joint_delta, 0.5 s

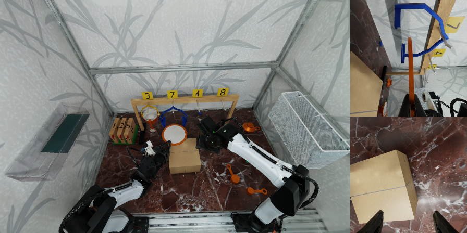R joints 37 96 90 -63 5 50, 315 -90 185, 32 13 -94, -20 -96 -21, 63. L joints -33 80 22 59 -6 -90, 336 97 198, 88 -48 0, 0 1 100, 5. Camera -54 50 869, 65 1 -76, -2 -100 -3

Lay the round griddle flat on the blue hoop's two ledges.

R500500500500500500501 L565611618487558510495
